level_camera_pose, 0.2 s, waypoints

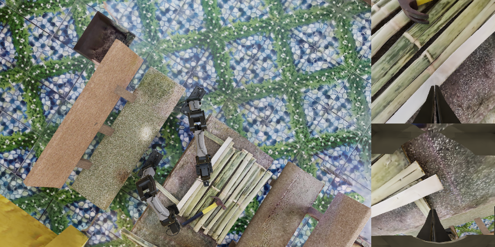R -129 1936 -547, 1 100 -1, -91 0 -42, 1. L 88 1936 -322, 8 86 -51, -99 0 -15, 3. Camera 2012, -2 100 0, 100 2 0
R468984113501600499409500458001 L522984169508586449401500485003

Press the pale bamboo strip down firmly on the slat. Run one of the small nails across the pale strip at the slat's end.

R467984114500600499409500458000 L521986169507587450401500485003
